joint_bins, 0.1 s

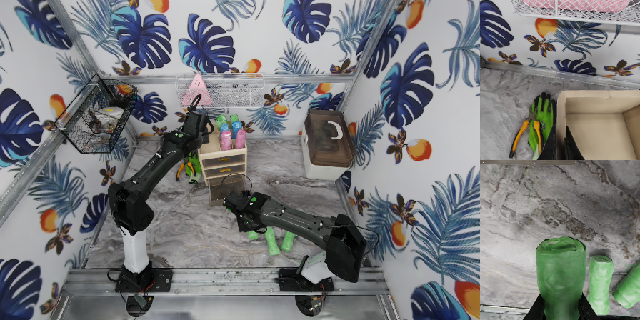R joints 56 84 63 -62 11 46, 181 -100 104, 21 -2 -98, 16 -99 5, 27. L joints -28 115 116 -42 -30 -24, 521 129 274, 81 15 -57, 18 -98 -1, 8. Camera -116 -58 886, 62 0 -78, 0 -100 0

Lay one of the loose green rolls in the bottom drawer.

126 131 134 130 129 111 0 128 128 128 128 128 128 0
